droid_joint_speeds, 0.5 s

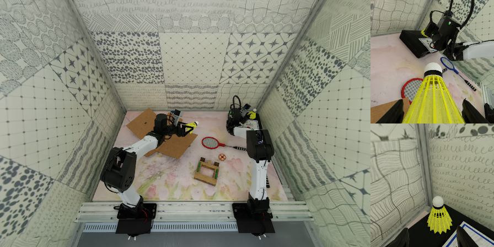R joints 5 130 86 40 57 10, 584 -398 165, 61 -79 -5, -79 -61 -7, 53. L joints -20 98 63 19 48 -18, 400 26 226, 34 -92 -19, -77 -39 51, 64. Camera -94 53 859, 63 0 -77, 0 -100 0

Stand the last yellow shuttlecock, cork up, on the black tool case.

[0.12, -0.77, -0.89, 0.03, -1.03, 0.68, 0.41, 0.00, 0.00, 0.00, 0.00, 0.00, 0.00, 0.36]
